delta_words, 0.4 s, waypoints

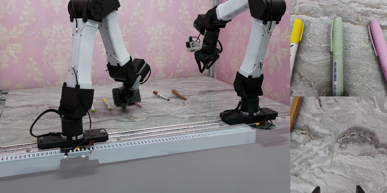R 257 245 1362, -4 90 44, 77 -25 59, 36. L -88 363 1220, -22 63 75, 96 -1 29, 10. Camera 376, 0 26 96, 100 0 0

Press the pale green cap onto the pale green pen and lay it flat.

R left 1 down 12 near 13 tipnear 3 cw 9 tipleft 12 close 1 L left 5 away 5 tipaway 1 ccw 1 tipleft 2 close 10
